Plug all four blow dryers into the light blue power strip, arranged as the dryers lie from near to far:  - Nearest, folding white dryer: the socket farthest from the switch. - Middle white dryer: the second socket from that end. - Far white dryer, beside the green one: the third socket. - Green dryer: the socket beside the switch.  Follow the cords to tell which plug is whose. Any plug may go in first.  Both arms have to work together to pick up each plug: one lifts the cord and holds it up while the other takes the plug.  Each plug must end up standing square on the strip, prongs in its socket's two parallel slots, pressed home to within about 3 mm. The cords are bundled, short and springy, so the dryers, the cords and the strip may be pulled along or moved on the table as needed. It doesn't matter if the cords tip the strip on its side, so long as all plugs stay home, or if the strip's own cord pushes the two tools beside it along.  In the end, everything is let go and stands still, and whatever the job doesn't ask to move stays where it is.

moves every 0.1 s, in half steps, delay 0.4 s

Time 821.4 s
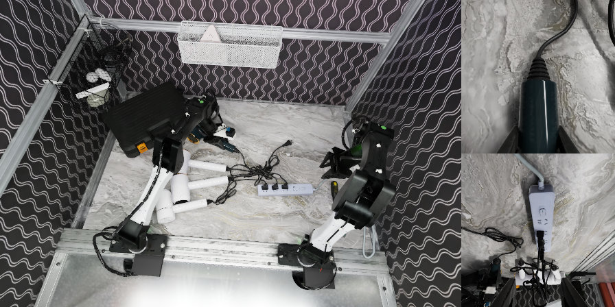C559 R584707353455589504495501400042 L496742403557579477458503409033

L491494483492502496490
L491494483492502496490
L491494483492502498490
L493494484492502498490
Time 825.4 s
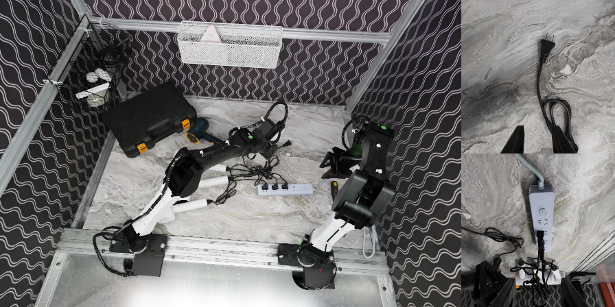C559 R584707353455589504495501400042 L546726392542579544571501430029

L496528496498486506500
L496524496498486506500
L496522496498486506500
L496522496498486506500
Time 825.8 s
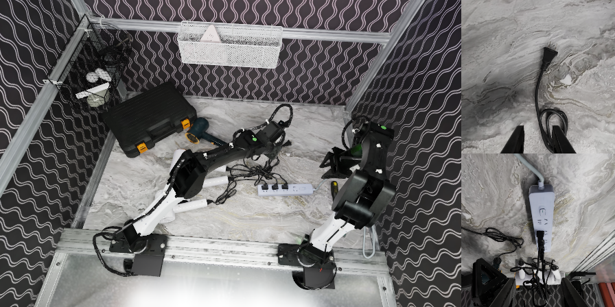C559 R584707353455589504495501400042 L549727393540578548577500436029

L494520496498490506500
L490518497498492508500
L488516499500494508500
L488512499500494506500
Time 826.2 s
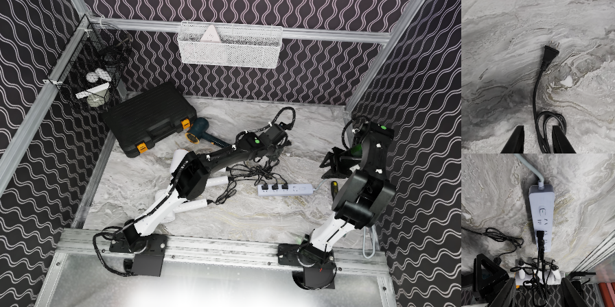C559 R584707353455589504495501400042 L550729393538578550580500440029

L488512497500496506500
L488512497500496506500
L488514497500496506500
L488514497500496506500
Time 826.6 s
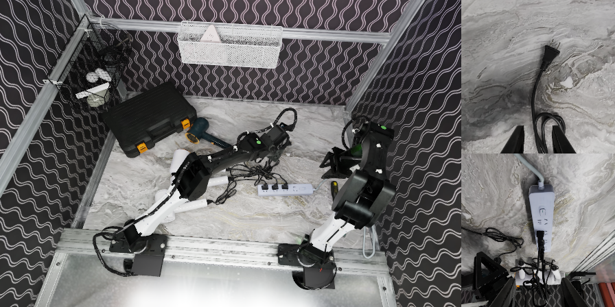C559 R584707353455589504495501400042 L550730393537578550581500441029

L488514497500496506500
L488514497500496506500
L488514497500496506500
L490510497500496506500
L494502498
L498498498
L498498500
L498498500
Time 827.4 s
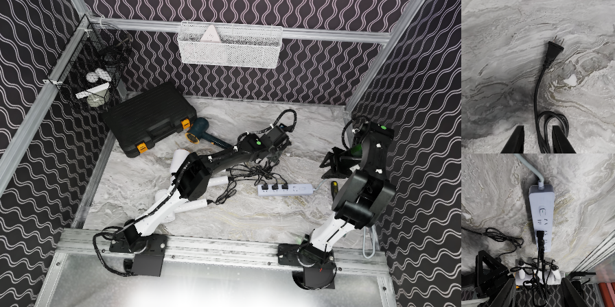C559 R584707353455589504495501400042 L549731392535579550582501442029

L498498498
hold
hold
hold
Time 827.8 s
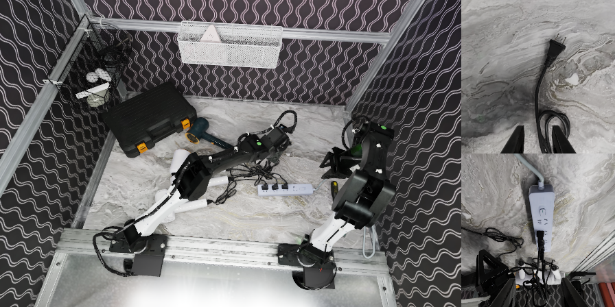C559 R584707353455589504495501400042 L549732392533579551582502443029

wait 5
L500496502
L500496502
L500494502
L507514514500508498500
L511532523500514498500
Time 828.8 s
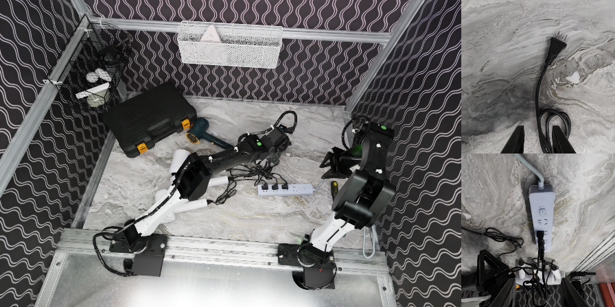C559 R584707353455589504495501400042 L549732392533580551582503443029

L518550531500520498500
L520562537500522498500
L516558535500518498500
L516544527500516496500
L517528521502512494500
L521520517504510492500
